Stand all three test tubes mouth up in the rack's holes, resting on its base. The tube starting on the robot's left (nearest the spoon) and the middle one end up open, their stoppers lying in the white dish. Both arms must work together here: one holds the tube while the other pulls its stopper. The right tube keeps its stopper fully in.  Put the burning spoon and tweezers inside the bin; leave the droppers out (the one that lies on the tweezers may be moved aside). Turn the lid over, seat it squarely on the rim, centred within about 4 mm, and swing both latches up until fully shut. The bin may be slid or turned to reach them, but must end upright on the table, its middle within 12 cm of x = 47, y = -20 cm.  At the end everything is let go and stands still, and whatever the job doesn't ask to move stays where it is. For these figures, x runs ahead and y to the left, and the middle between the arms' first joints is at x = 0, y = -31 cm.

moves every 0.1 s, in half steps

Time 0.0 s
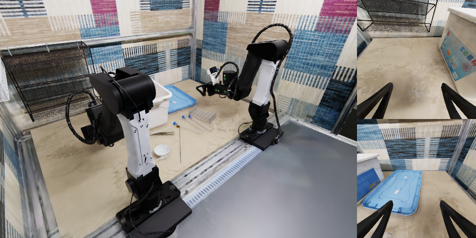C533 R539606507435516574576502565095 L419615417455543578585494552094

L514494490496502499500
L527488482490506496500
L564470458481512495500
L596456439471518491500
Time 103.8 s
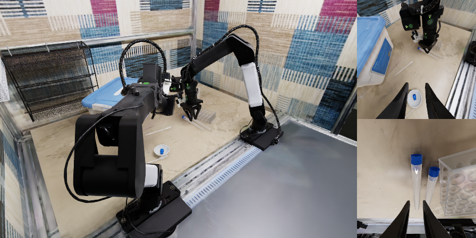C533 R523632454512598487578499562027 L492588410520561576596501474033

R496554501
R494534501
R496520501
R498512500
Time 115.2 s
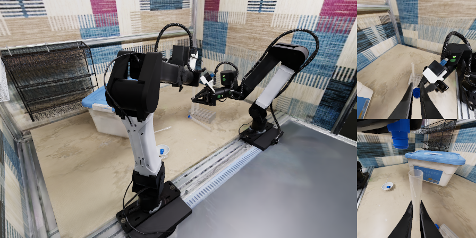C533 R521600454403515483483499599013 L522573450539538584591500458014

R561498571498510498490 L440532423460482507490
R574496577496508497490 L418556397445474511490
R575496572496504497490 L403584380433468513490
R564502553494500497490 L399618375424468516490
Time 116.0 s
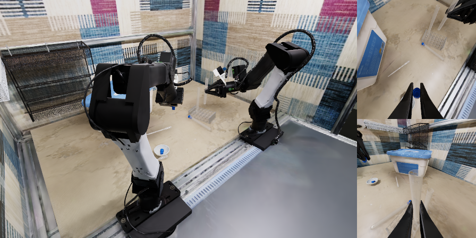C533 R538601477401517498498498600013 L498595421514580558598496482014

R513550496494492501490 L417648376433472515490
R508532491496494501490 L425628390441476512490
R506518487500494502490 L436612400447478511490
R503508484500494502490 L453586421460484509490
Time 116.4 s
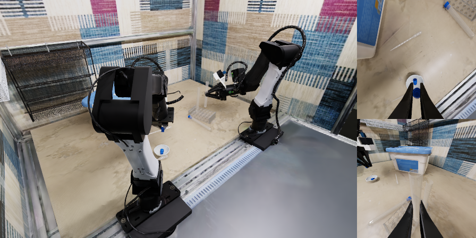C533 R539605478401517497497498600013 L487612408504592538600498495014

R503508484496494501490 L466568435466488506490
R503510484494496501490 L478548452475492506490
R503510484494496501490 L486534463479494505490
R504510487494496501490 L489528468483496503490
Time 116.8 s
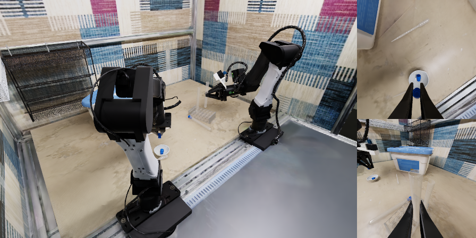C533 R539606477401516496496498600013 L484615405501594533600499498014

R501506492494498501490 L491528468483496503490
R501504496 L491528468483496503490
R500504498 L493526468483496503490
L493522472486496502490
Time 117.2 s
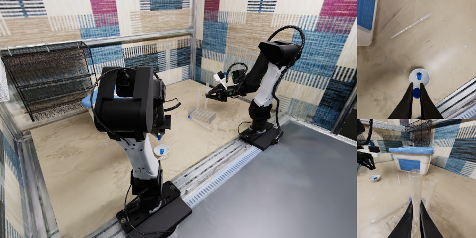C533 R540606476401516495495499600013 L484617403500596529600500498014

L495514481490498500490
L498506489494498501490
L501502496
hold
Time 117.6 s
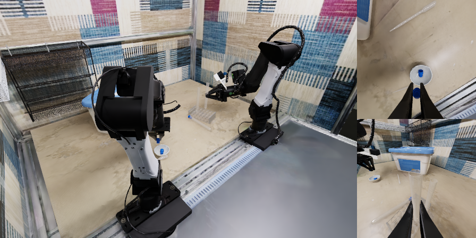C533 R540606476401516495495500600013 L483619400499597525600501499014

hold
hold
L502498502
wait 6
R502504500 L501512504
R502508500 L501528506
R502512500 L503546509
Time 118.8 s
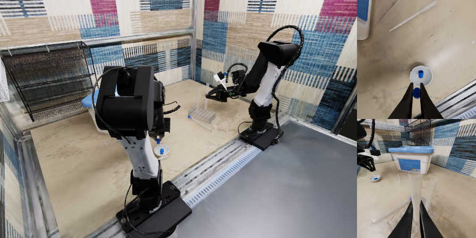C533 R540607476401516495495502600013 L483621401499597525600501500014

R502514500 L502560511
R502512502 L502552514
R500512502 L503542519506502499490
R500514502 L501522518508502499490
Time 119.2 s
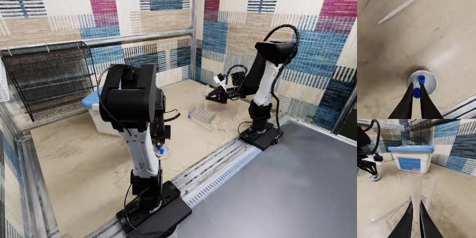C533 R540609476401516495495502600013 L483629401499597523600501500014

R500518500 L502510514506502499490
R500518502 L502504511
R499518504 L503504505
R499518504 L502504502
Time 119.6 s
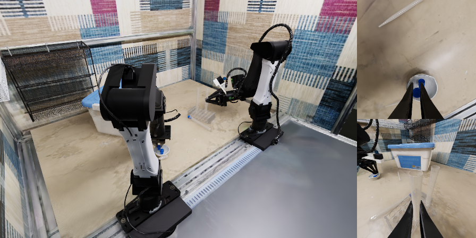C533 R540613475401516495495503600013 L483629402499597526600501500014

R499518504506500501490 L502504502
R499514504508500501490 L502504500500500498514
R499512504508500501490 L502504498500502498511
R499506504508500501490 L502504498500502500509
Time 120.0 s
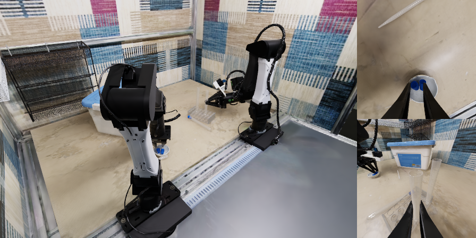C533 R540616476401516494495503600013 L483630402499597526600501499025

R499502504506500501490
R499502504 L502484500
R500504502 L500466500
R502504502 L500440498
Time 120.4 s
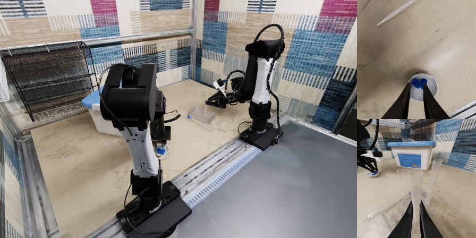C533 R540616476401515494494502600013 L483629402499597524600501499025

R502502502 L500414500
R500504502 L499392492504498499507
R500504502 L500388476500500498507
R499502504 L499408467496500499507
